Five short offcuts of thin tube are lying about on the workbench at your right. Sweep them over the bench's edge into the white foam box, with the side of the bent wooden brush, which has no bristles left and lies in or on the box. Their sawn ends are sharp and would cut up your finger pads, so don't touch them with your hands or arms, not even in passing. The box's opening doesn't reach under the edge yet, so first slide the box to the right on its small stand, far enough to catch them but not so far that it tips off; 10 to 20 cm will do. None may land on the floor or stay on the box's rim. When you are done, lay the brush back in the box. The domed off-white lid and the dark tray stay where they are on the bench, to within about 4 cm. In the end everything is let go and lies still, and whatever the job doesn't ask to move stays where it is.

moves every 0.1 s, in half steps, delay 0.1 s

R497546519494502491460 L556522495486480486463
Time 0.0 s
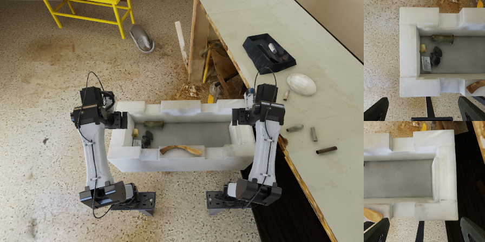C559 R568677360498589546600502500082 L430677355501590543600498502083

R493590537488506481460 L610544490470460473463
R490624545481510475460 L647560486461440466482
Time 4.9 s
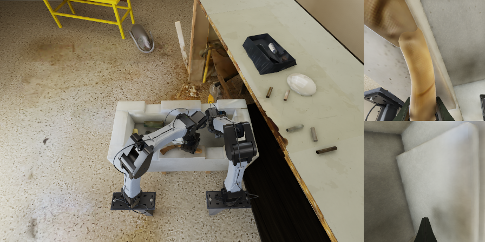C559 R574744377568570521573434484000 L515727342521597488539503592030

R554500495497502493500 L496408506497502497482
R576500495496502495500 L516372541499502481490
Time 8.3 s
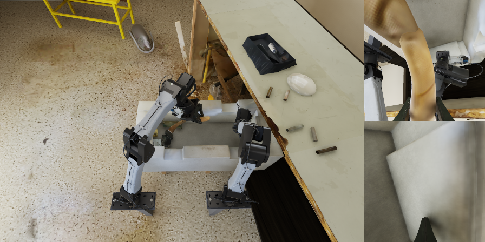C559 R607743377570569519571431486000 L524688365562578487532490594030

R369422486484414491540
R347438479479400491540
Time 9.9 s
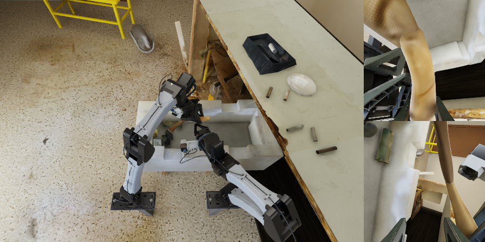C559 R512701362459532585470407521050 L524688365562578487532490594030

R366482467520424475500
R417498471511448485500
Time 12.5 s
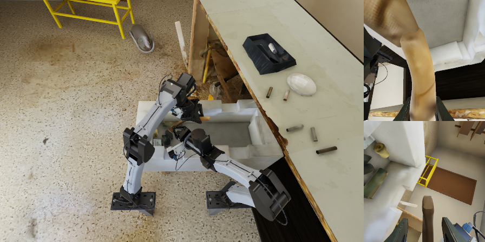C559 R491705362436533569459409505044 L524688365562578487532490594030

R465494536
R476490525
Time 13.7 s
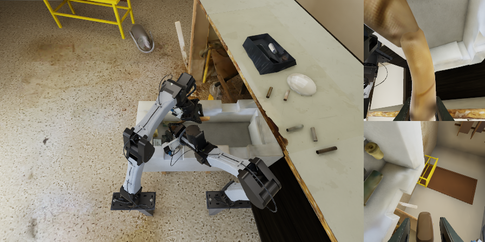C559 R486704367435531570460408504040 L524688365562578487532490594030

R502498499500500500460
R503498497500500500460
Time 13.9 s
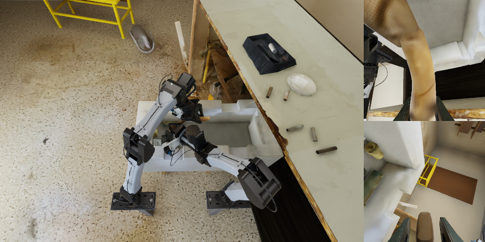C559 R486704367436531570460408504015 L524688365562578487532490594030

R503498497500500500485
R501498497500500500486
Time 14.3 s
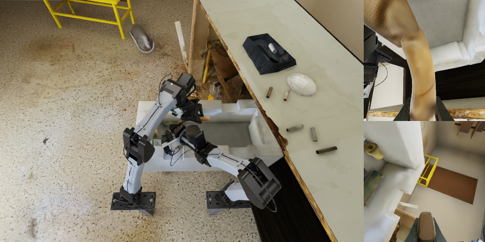C559 R486704367436531570460408504014 L524688365562578487532490594044

R502498499 L494486500509504496517
R502498499 L488474503516508491500
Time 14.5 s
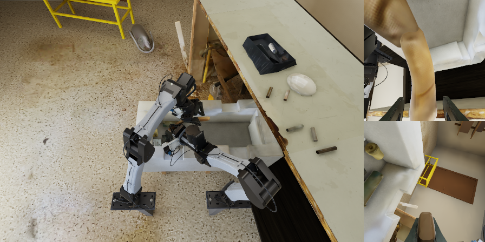C559 R486704367435531570460408504014 L524689365562578487532490594052

R502496499 L474446500533514485500
R502496499 L463412500549522476500
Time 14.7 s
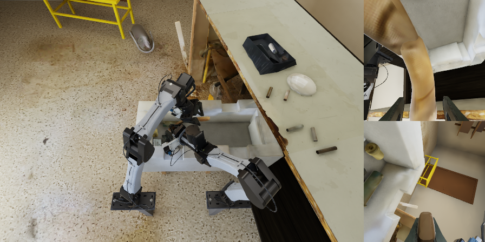C559 R486704367436532570460408505014 L522689366562577489534485593052

R549460498496520512490 L450370494569530468500
R594424499491540527490 L444344488583536460500
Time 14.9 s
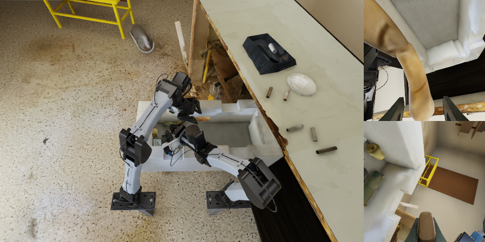C559 R488704366437533570459409507014 L519683367566575495536474590052

R630392502489558543490 L439342483591540459500
R647398508486568551490 L440348479592542461500
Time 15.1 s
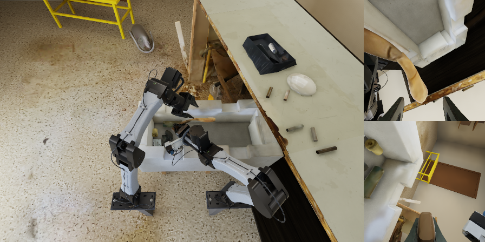C559 R500692365445528579473405515014 L512668368575565509538446575052

R650410509485570553490 L443356476591542463500
R650404509489570558490 L446362472592542465500
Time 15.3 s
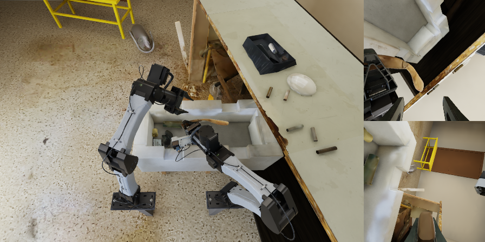C559 R509687365454527585484404521014 L507660369580558515537432563052

R653400505493572559490 L448364467594542465500
R655402500496570560490 L448362461596542466500
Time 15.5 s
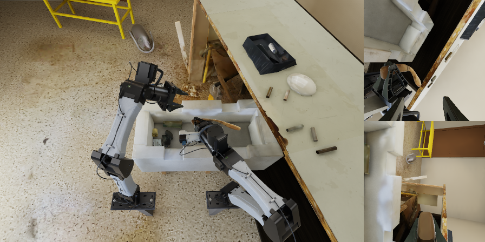C559 R522679365468523592501403525014 L502651370586547521535417543052

R656410491497570557490 L468398459569534474500
R656414485499570556490 L490436459543526485500
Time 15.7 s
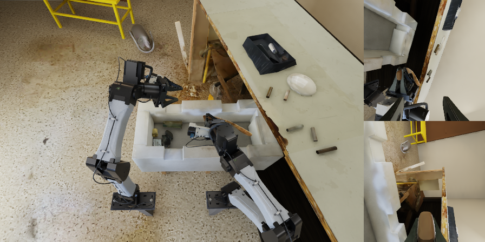C559 R538669363487521597523406523014 L497642369591535523530407522052

R652416476503570555490 L505466464525520492500
R651418469506570552490 L505476474517514495500
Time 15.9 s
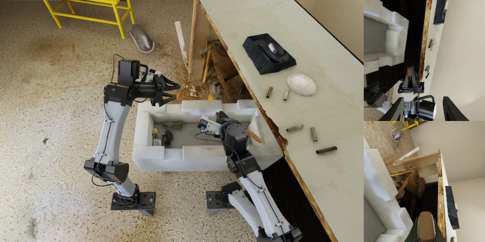C559 R548664362499520598535409519014 L498641368592533521529406518052

R652424460507572551490 L504478477516510496500
R650426455509572550490 L503480480513508495500
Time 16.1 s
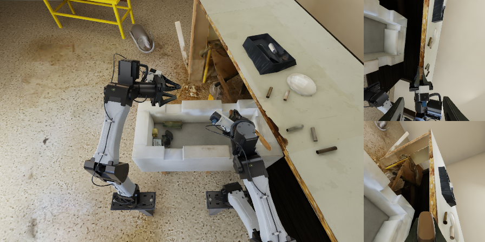C559 R564655356521520596552415506014 L498641367593532520529406515052

R649428451513574549490 L501482482509504496500
R646430450516576550490 L500484485507502497500
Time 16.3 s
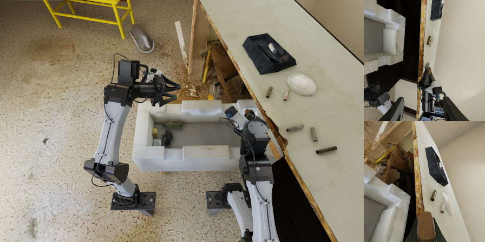C559 R577648350539520590561422490014 L498639366593530520528405513052

R646444456514576550490 L500488489
R650452459516578552490 L500496496
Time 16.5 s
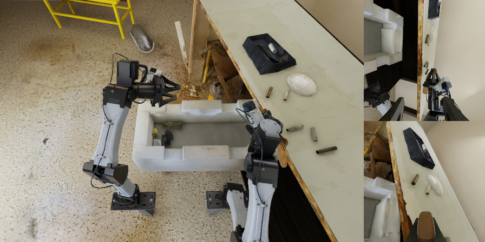C559 R587643346553522582565428477014 L498638365594529520528405511052

R652462465523574551490
R654470466527572552490 L501506504
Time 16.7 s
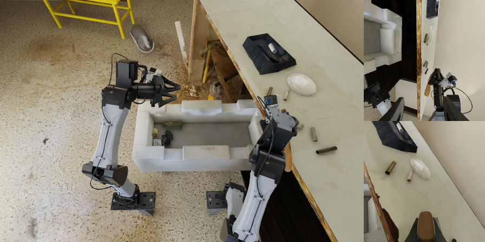C559 R600639342569526568565437458014 L498638365594529520528404511052

R655486468531566550490 L501504504
R658494469534564547490
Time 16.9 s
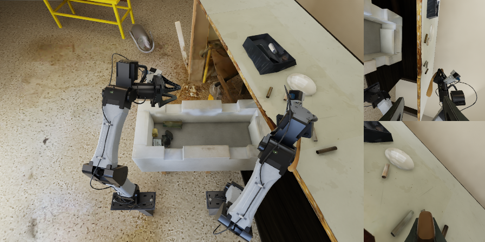C559 R614636338578531554561448441014 L498638365594529520528404511052

R659512466536558542490
R659520462537556539490
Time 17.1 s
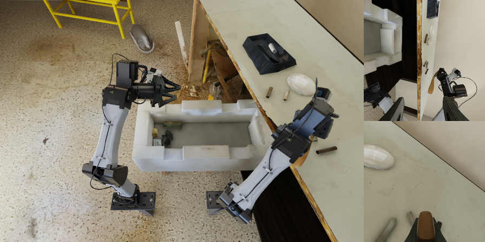C559 R628637335583537541554459426014 L498638365594529520528404511052

R654530453538552534490
R654540449538548530490
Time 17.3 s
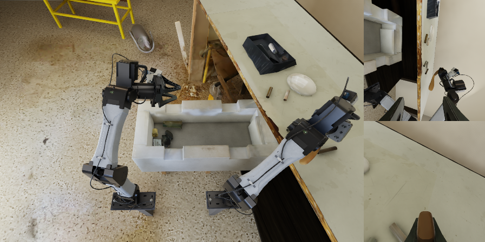C559 R641637330586541530544470415014 L498638365594529520528404510052

R647560441537542528490
R643570438536538524490
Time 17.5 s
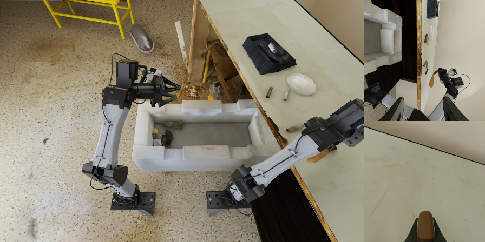C559 R653642324586545522533481408014 L498638365594529520527404510052

R595550462526522516490
R549528489516508509490
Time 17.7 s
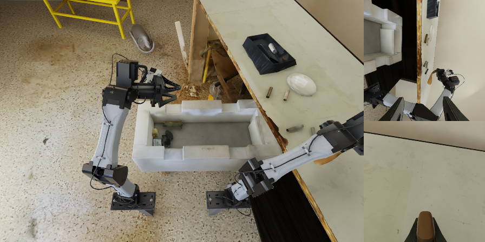C559 R663648318586549516524489404014 L498638365594529520527404511052

R517504504512500502490
R511496506508498499490
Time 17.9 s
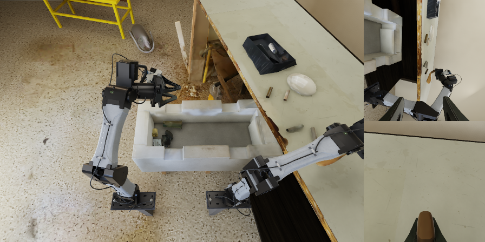C559 R664648318585550517524491403014 L498638365594529520527404511052

R510500504
R510502504
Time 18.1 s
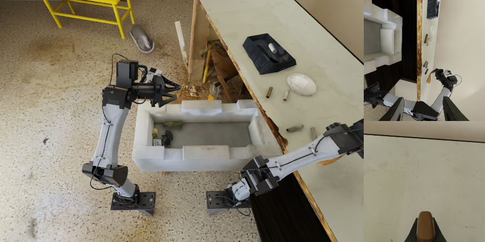C559 R664648319585549518524492403014 L498638365594529520527404511052

R510504503
R509506501
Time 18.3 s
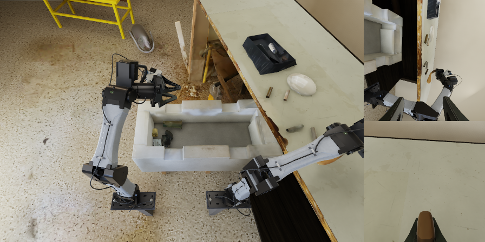C559 R664647319585548519525493403014 L498638365593529520528405511052

R508506499
R506506500
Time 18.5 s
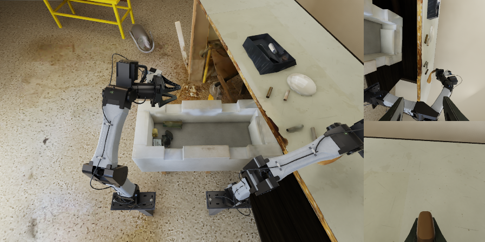C559 R665648319585549519525494403014 L498639365593529520528405511052

hold
hold
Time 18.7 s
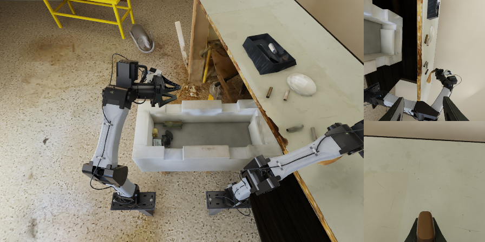C559 R665648319585549519525494403014 L498639365593529520528405511052

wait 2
R499516498499502498490
R500530496
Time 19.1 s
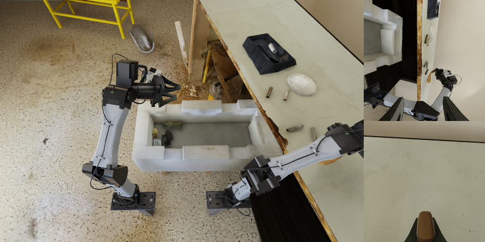C559 R666647319586547519525494403014 L498639365593529520528405511052

R495548498496500501490
R487548499496500501490
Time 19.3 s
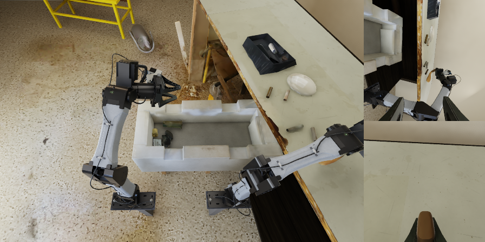C559 R668652320586547519525494403014 L498639365593529520528405511052

R480528508
R473516517499500496490
